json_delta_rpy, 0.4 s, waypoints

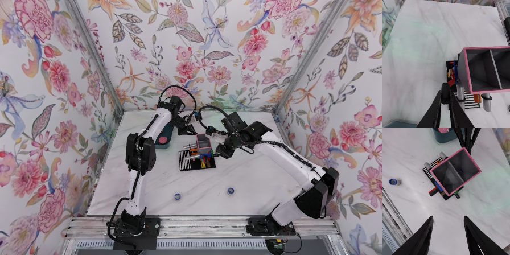R 286 -72 223, 29 31 -90, 85 -51 9, 55. L 425 52 168, 0 -67 -75, -100 -6 5, 16. Camera -124 71 882, 63 -1 -77, 0 -100 1

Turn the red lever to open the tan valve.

{"right": {"position": {"x": 0.3, "y": 0.2, "z": -0.9}, "rotation": {"roll": 0.3, "pitch": 0.3, "yaw": 0.0}}, "left": {"position": {"x": -1.3, "y": 4.3, "z": -5.1}, "rotation": {"roll": 1.3, "pitch": -0.3, "yaw": 0.5}, "grip": 0.15}}
